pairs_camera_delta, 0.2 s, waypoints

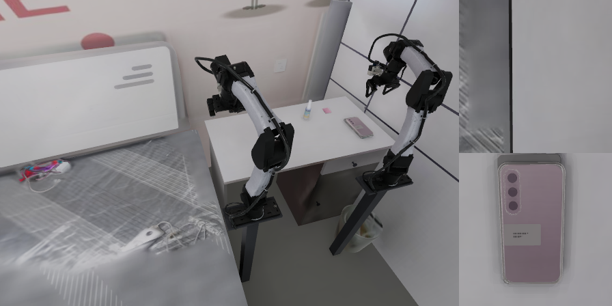R 708 -287 1203, -4 56 83, 97 -18 17, 91. L -16 -155 953, -11 29 95, 96 -20 17, 91. Camera 1061, 0 -70 -71

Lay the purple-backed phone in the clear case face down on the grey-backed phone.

R: position x=-5 y=-15 z=-16 rotation rx=+3.4 ry=-1.3 rz=+0.6 grip=+1 | L: position x=+0 y=+0 z=+0
